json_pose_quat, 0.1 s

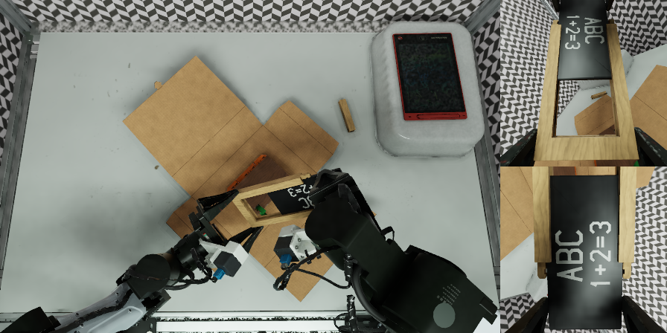R 256 -132 286, 67 4 -74, 62 52 59, 69. L 239 10 180, 59 -80 6, -62 -51 -60, 84. Camera 155 7 851, 25 -1 -97, -1 -100 1
{"right": {"position": [0.256, -0.132, 0.286], "rotation": [0.305, 0.451, 0.816, 0.195], "gripper": 0.069}, "left": {"position": [0.239, 0.010, 0.180], "rotation": [0.107, 0.483, -0.484, 0.722], "gripper": 0.084}}

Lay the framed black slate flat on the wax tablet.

{"right": {"position": [0.253, -0.125, 0.283], "rotation": [0.294, 0.447, 0.820, 0.203], "gripper": 0.066}, "left": {"position": [0.242, 0.009, 0.181], "rotation": [0.099, 0.485, -0.483, 0.722], "gripper": 0.069}}
